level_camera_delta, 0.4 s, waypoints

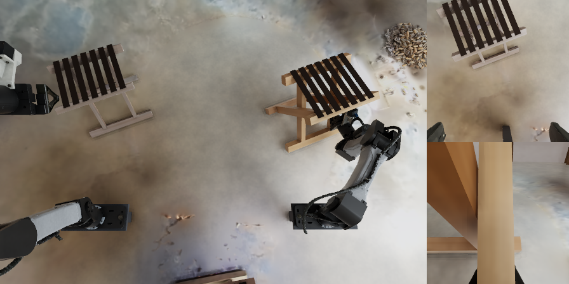R 568 1008 481, -37 7 93, 93 1 37, 22. L -427 520 274, -1 87 49, 100 1 1, 93. Camera 1138, 1 95 30, 100 -1 0

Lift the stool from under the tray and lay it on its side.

R506468510504497502478
